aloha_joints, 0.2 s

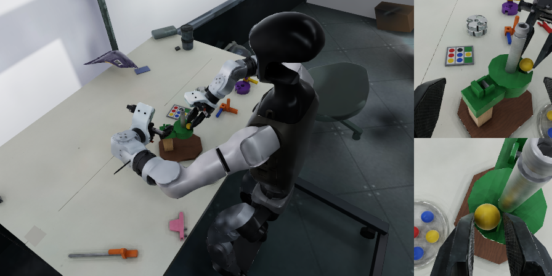R joints -57 -48 48 -22 73 56 -7, 274 3 138, 34 62 -71, 88 -48 1, 19. L joints -59 60 -53 28 -56 -3 -71, 323 91 200, 9 -92 -39, -100 -10 0, 79. Camera -109 506 825, 34 -54 -77, -84 -53 0
[-1.028, 1.047, -0.925, 0.488, -0.986, -0.059, -1.243, 0.94, -0.990, -0.844, 0.839, -0.389, 1.273, 0.983, -0.127, 0.23]

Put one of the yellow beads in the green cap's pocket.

[-1.028, 1.047, -0.925, 0.488, -0.986, -0.059, -1.243, 0.95, -0.990, -0.844, 0.839, -0.389, 1.273, 0.983, -0.127, 0.17]
